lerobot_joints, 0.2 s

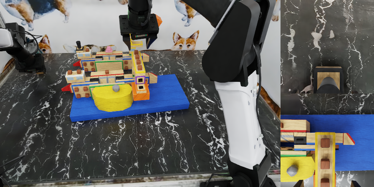R joints 38 118 135 -90 11 33, 357 -58 243, 35 3 -94, 9 -100 0, 51. L joints 11 135 106 -30 2 3, 565 405 25, 52 6 -85, 12 -99 0, 55. Camera -158 -35 505, 74 -4 -67, -6 -100 0
{"right_j1.pos": 38.1, "right_j2.pos": 117.6, "right_j3.pos": 135.0, "right_j4.pos": -89.7, "right_j5.pos": 11.3, "right_j6.pos": 33.4, "right_grip.pos": 55, "left_j1.pos": 11.2, "left_j2.pos": 134.8, "left_j3.pos": 105.8, "left_j4.pos": -29.5, "left_j5.pos": 2.2, "left_j6.pos": 3.4, "left_grip.pos": 59}

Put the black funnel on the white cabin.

{"right_j1.pos": 38.1, "right_j2.pos": 117.6, "right_j3.pos": 135.0, "right_j4.pos": -89.7, "right_j5.pos": 11.3, "right_j6.pos": 33.4, "right_grip.pos": 56, "left_j1.pos": 10.9, "left_j2.pos": 137.0, "left_j3.pos": 107.3, "left_j4.pos": -28.7, "left_j5.pos": 2.2, "left_j6.pos": 3.2, "left_grip.pos": 61}
